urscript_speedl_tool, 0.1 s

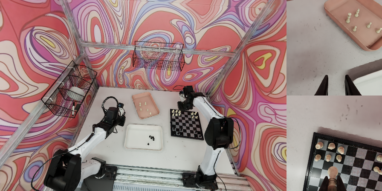R 320 759 523, -4 95 31, 100 1 10, 12. L -133 748 440, 24 66 71, 95 0 -32, 22. Camera 882, 2 76 65, 100 -3 0

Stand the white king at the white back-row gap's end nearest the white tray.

speedl(in_tool([0.005, 0.048, 0.022, -0.02, 0.00, 0.08]), a=5) # right
rq_move(231) # right
speedl(in_tool([0.000, 0.000, 0.000, 0.00, 0.00, 0.00]), a=5) # left
rq_move(191) # left
